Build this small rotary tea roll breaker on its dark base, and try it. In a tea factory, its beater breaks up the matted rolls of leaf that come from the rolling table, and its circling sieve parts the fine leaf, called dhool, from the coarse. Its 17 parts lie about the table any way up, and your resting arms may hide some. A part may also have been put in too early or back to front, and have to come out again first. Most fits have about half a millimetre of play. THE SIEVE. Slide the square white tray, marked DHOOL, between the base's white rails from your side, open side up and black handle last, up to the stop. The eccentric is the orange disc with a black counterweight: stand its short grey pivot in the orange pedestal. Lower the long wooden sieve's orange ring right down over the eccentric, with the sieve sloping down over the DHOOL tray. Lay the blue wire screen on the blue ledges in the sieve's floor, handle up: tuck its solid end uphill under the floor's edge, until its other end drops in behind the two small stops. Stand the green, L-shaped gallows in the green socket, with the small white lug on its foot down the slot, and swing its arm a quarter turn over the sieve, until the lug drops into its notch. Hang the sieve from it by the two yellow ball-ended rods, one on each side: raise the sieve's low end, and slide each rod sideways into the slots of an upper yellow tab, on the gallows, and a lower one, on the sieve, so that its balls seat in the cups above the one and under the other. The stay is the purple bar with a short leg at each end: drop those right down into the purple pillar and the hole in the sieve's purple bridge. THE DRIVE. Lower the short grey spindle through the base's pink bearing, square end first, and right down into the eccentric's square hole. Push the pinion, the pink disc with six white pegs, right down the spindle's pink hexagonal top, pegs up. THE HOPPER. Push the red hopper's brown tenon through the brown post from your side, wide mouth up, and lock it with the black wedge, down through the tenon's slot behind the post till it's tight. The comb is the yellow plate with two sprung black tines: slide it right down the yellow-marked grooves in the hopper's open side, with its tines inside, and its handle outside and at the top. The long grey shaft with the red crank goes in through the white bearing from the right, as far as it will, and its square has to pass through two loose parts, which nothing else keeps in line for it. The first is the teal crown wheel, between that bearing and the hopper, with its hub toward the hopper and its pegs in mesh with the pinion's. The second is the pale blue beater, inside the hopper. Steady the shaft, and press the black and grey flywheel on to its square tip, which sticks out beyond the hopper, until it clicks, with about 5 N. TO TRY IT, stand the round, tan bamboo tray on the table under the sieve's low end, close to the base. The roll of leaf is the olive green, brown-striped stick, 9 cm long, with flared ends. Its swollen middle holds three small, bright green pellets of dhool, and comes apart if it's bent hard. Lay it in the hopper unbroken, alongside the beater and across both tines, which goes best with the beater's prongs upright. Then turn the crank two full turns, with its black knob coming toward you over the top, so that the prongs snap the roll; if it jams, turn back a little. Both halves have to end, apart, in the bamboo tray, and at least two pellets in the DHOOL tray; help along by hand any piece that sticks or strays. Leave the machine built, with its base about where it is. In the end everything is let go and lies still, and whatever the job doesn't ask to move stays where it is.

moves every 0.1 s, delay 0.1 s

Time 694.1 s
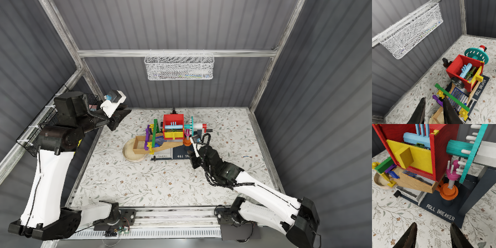C551 R507670341454549574587508549042 L442609355555537575566536434020

R499494499502499507500
R499494500503499505500
R499494499503499504500
R500494499503500504500
R500495500503500503500
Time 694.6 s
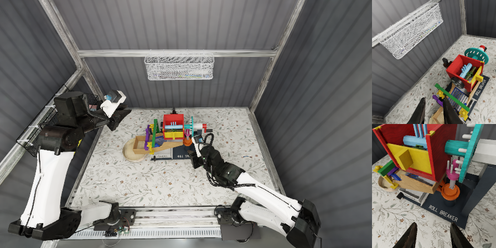C551 R507670341451547574586512550042 L442609355555537575566536434020

R500496500
hold
hold
R507504502498502507500
R515508505495503514500
